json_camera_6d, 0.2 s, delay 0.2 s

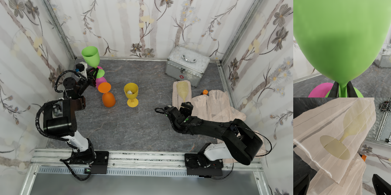R 234 75 974, 39 -38 84, 17 -87 -47, 93. L -285 -158 931, 49 -76 42, 87 41 -27, 14. Camera 951, 1 -53 -85
{"right": {"position": [0.234, 0.075, 0.974], "rotation": [-0.903, -0.327, 0.278, 0.168, -0.866, -0.472], "gripper": 0.093}, "left": {"position": [-0.285, -0.158, 0.931], "rotation": [-0.039, -0.499, -0.865, 0.871, 0.407, -0.274], "gripper": 0.014}}

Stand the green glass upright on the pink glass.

{"right": {"position": [0.238, 0.060, 0.990], "rotation": [-0.906, -0.335, 0.260, 0.177, -0.857, -0.484], "gripper": 0.094}, "left": {"position": [-0.305, -0.201, 0.956], "rotation": [-0.037, -0.472, -0.881, 0.866, 0.424, -0.264], "gripper": 0.000}}
